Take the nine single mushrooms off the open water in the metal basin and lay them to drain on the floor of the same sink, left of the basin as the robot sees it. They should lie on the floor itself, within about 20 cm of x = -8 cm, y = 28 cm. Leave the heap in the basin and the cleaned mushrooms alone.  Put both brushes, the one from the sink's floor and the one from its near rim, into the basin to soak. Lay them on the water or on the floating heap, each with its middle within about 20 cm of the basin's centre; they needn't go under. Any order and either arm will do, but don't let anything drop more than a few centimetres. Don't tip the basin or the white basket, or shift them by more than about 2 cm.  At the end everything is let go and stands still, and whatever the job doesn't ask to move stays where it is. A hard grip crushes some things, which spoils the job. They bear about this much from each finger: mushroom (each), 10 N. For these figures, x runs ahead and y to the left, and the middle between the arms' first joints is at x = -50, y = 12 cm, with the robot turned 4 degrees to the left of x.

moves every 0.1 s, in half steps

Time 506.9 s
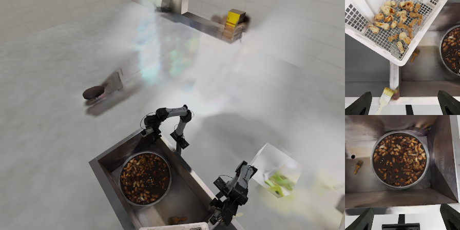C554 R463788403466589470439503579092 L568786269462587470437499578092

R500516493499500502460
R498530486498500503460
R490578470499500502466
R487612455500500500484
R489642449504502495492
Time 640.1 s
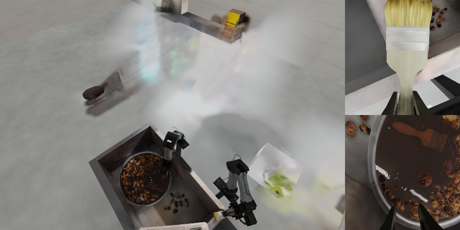C554 R484897369480597486402481509032 L610849279468594492474499597022

R428478611474600501500 L497498508
R427478613472600501500 L497498508
R423478622470598500500 L496498505
R422478626468594499500 L498500503
R419478630468582496500
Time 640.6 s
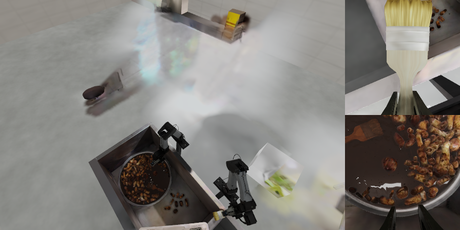C554 R465890393464592484431486571032 L610849280468594492473499596022

R422478629468570493500
R430478615473548492500
R438476599479528494500
R455480576488506493500
R457478557491494496500
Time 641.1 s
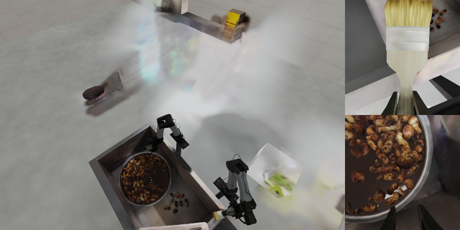C554 R450885418462591486461497592032 L610849280467594492473499596022

R469480534494488498500
R480484520496486499500
R490492503496488499500
R494496498496490499500
R496500495496494499500
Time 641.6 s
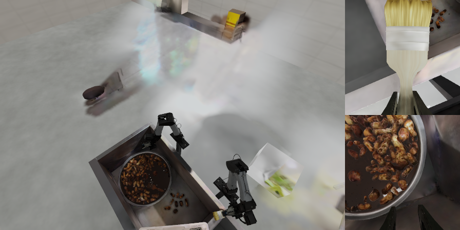C554 R447882423463592484457498590032 L610849280467594492473499596022

R496500495496496499500
R496500495
R496500495
hold
hold
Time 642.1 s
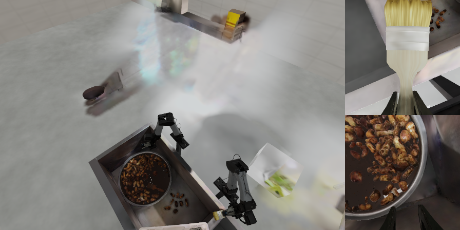C554 R446882422463591482456500590032 L610849280467594492473499596022

R503504500
R503504500
R502504501
R502504501
R503504502
R504504501
R504504501
R504504501
R504504501
R504504501
R504504501
R504504501
R503504500
hold
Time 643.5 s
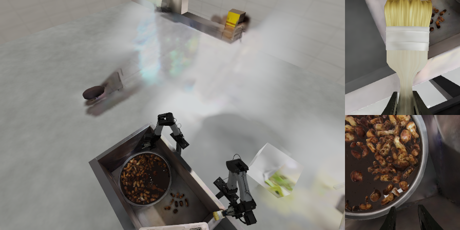C554 R447882422464591482456500590032 L610849280467594492473499596022

hold
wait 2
L481494506496500499490
L462488511494500498490
L432490524
L415494533499492502490
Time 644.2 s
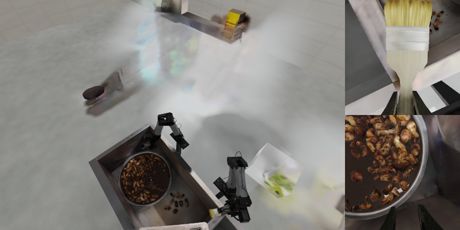C554 R447882422464591482456500590032 L600848283466594491480503598022

L406506544507486500490
L406510542510480497490
L403514545511474496490
L403516545509470494490
L395518546506468492490
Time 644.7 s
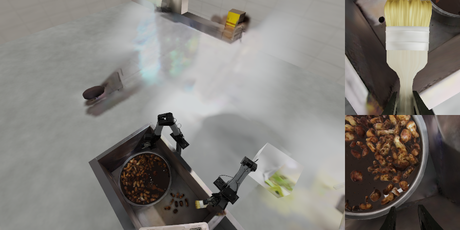C554 R447882422464591482456500590032 L576849296465593496488500599022

L388524548504470491490
L380526549502474491490
L366518544495476496490
L353512542493482502490
L349514544492490504490
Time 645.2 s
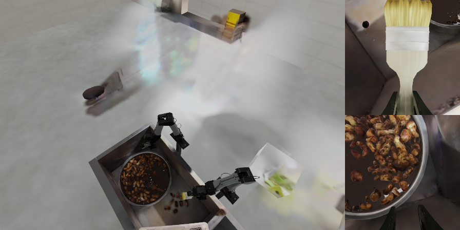C554 R447882422464591482456500590032 L551858312471596500489496599022

L351522548492496504490
L349528551491502506490
L348534555491506506490
L347540557492510507490
L350550559491512508490
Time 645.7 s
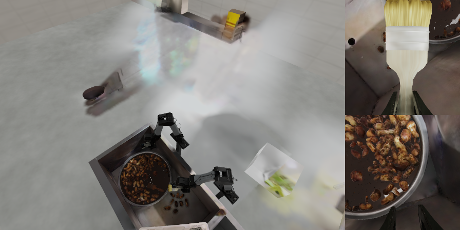C554 R447882422464591482456500590032 L523868328473596503498497600022

L354558560491512508490
L360568562491514508490
L363576562493514510490
L370588559493514510490
L377600560494514508490
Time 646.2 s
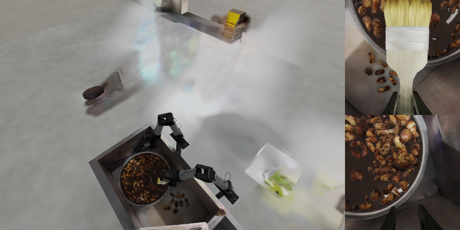C554 R447882422464591482456500590032 L498885343472596506509497600022

L391614555494512508490
L403624552492512507490
L425634543492508507490
L438640536492506507490
L457632523492504507490
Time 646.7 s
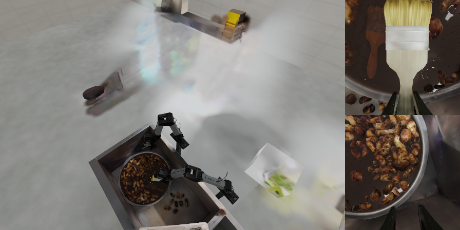C554 R447882422464591482456500590032 L484913355472596508516497599022

L465620513492502507490
L470592503494500508490
L471570498494498508490
L472548494494498508490
L472536494494498508490
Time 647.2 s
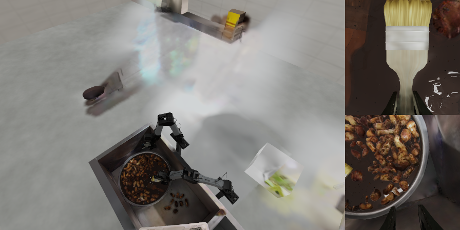C554 R447882422464591482456500590032 L482931357472596508517497598022

L480522493494498508490
L484516491492498507490
L487510490494498505490
L487510490494498505490
L488510489494498505490
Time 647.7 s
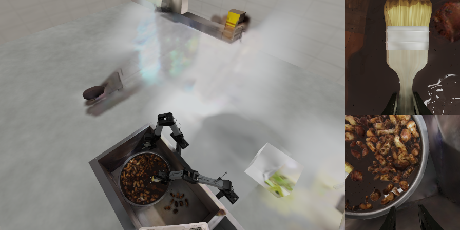C554 R447882422464591482456500590032 L481932357471595508517497598022

L490510490494498505490
L493510490494498505490
L493506492495498504490
L494500495
L494498498
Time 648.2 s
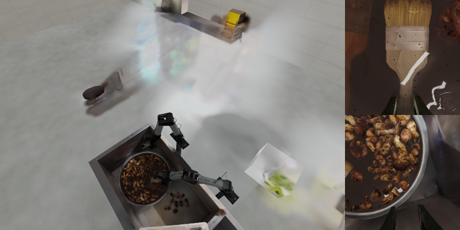C554 R447882422464591482456500590032 L480933356469595505516500599022

hold
hold
hold
hold
L502500501500500500514
L502500501500500500512
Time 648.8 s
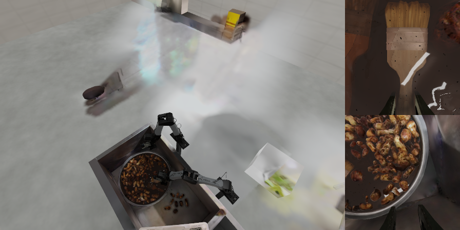C554 R447882422464591482456500590032 L480933356469595505516500599029

L495474504500500503507
L488448506502500507500
L495422504502500507500
L492392504502500507500
L488348506503500510500
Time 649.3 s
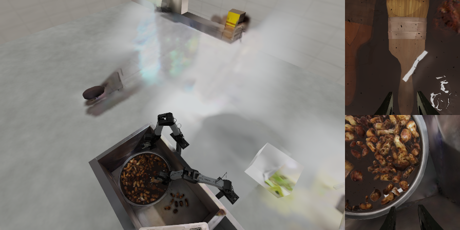C554 R447882422464591482456500590032 L483928355471596504516501599033

L492322507503500512500
L505326504503500510500
L512340501502500507500
L520380497
L529414495500500497500
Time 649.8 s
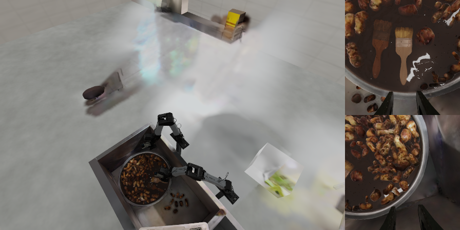C554 R447882422464591482456500590032 L484901356467594505517500599033

L530444493
L526458495499500494500
L515462496
L506462499
L502462501
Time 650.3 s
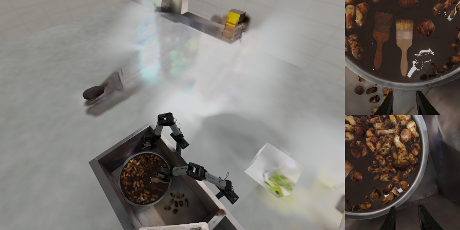C554 R447882422464591482456500590032 L488900355471596504517501599033

L502462501
L502462501
L500462503
L496466502
L498478503
L504494501
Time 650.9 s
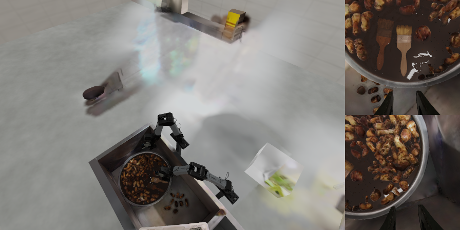C554 R447882422464591482456500590032 L487894355469595505517500599033

L507506500
L506508499
hold
hold
hold
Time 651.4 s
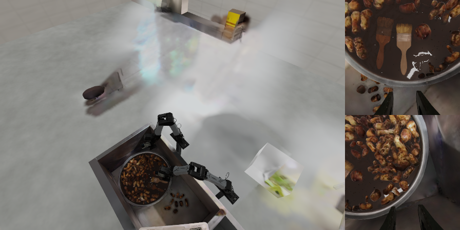C554 R447882422464591482456500590032 L487894355469595505517500599033

hold
hold
hold
hold
hold
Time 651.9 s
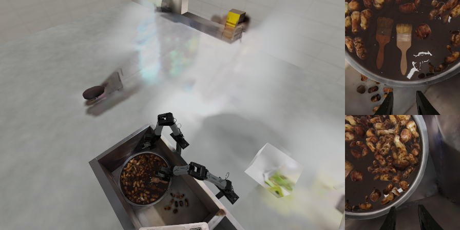C554 R447882422464591482456500590032 L487894355469595505517500599033

hold
hold
hold
hold
hold
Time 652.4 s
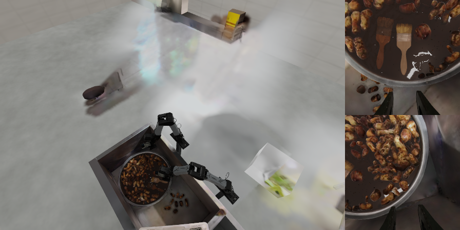C554 R447882422464591482456500590032 L487894355469595505517500599033

done
